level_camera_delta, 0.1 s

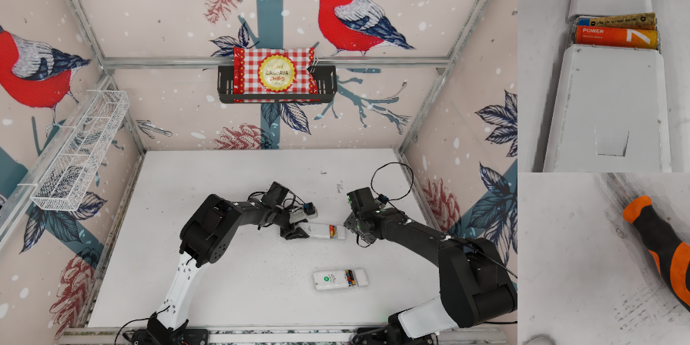R 340 827 456, 20 87 44, 77 14 -62, 47. L 164 871 473, 80 60 -4, -3 -2 -100, 57. Camera 885, 0 77 64, 100 0 0

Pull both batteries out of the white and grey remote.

R487490509497529511501 L500500500500500500486
